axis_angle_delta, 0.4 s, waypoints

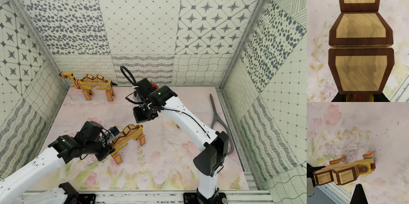R 302 -2 241, 17 42 -89, 45 -84 -31, 0. L 202 134 145, 33 -40 -86, -77 -64 0, 31. Camera -107 -68 869, 63 0 -77, -1 -100 0

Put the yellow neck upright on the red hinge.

right position: 0.8 -2.4 0.8; rotation: 0.05 -0.38 -0.92 4.9; gripper: 1.1
left position: 0.1 -0.1 -0.2; rotation: -0.72 -0.70 0.00 0.5; gripper: 0.0
